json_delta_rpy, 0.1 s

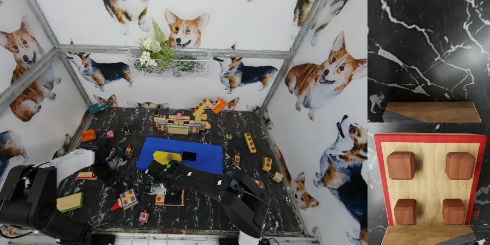R 181 -20 47, 0 -1 -100, 100 0 0, 63. L 254 290 16, -1 0 -100, -53 -84 0, 63. Camera -49 -51 803, 65 0 -76, 2 -100 2

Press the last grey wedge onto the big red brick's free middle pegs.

{"right": {"position": {"x": 0.8, "y": 1.4, "z": 3.6}, "rotation": {"roll": 0.5, "pitch": -0.5, "yaw": -0.2}, "grip": 0.24}, "left": {"grip": 0.24}}
